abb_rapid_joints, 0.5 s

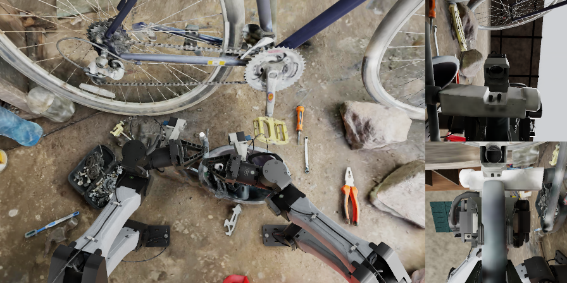R joints 39 62 26 35 -36 90, 201 31 247, 26 97 -2, -2 -1 -100, 20. L joints -15 67 27 39 66 -91, 236 38 247, 16 -99 0, 3 0 100, 18. Camera 50 19 910, 31 -1 -95, -1 -100 1
T_ROB_R: MoveAbsJ [39.4,62.5,25.6,35.4,-35.6,90.2], vmax, fine, tool0;
T_ROB_R: g_MoveTo 20.2;
T_ROB_L: MoveAbsJ [-15.3,67.0,27.3,39.1,65.9,-91.3], vmax, fine, tool0;
T_ROB_L: g_MoveTo 18.3;

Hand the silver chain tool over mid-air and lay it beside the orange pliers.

T_ROB_R: MoveAbsJ [39.5,62.5,25.7,35.3,-35.6,90.4], vmax, fine, tool0;
T_ROB_R: g_MoveTo 0.0;
T_ROB_L: MoveAbsJ [-15.5,67.1,27.2,38.9,65.5,-90.6], vmax, fine, tool0;
T_ROB_L: g_MoveTo 45.8;
